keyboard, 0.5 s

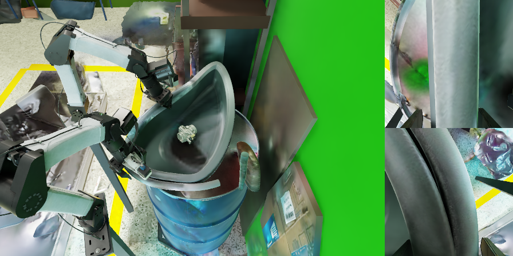R -197 720 409, 26 96 -6, -62 12 -78, 67. L -119 712 729, 29 95 13, 73 -13 -68, 55. Camera 858, 0 77 64, 100 0 0

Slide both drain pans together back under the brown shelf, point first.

R> d1 f1 w3 i1 x24 L> x26
